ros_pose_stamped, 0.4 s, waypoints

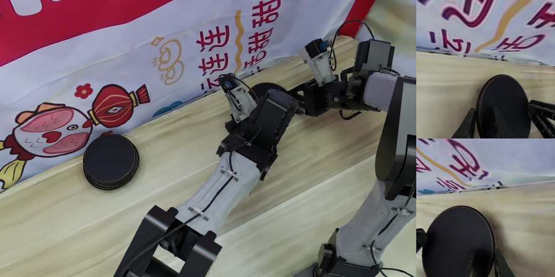R 356 -368 43, 65 41 -64, 14 -90 -42, 22. L 363 -267 60, 68 -39 -63, -11 -89 44, 22. Camera 54 5 817, 35 -19 -92, -47 -88 0
right_pose: {position: {x: 0.3564, y: -0.3681, z: 0.0433}, orientation: {x: -0.906, y: 0.011, z: -0.357, w: 0.229}}
right_gripper: {position: 0.0218}
left_pose: {position: {x: 0.3632, y: -0.2670, z: 0.0602}, orientation: {x: 0.902, y: 0.034, z: 0.367, w: 0.228}}
left_gripper: {position: 0.0215}

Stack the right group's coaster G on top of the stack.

right_pose: {position: {x: 0.3525, y: -0.3436, z: 0.0471}, orientation: {x: -0.901, y: 0.011, z: -0.348, w: 0.258}}
right_gripper: {position: 0.0213}
left_pose: {position: {x: 0.3499, y: -0.2722, z: 0.0742}, orientation: {x: 0.903, y: 0.009, z: 0.344, w: 0.256}}
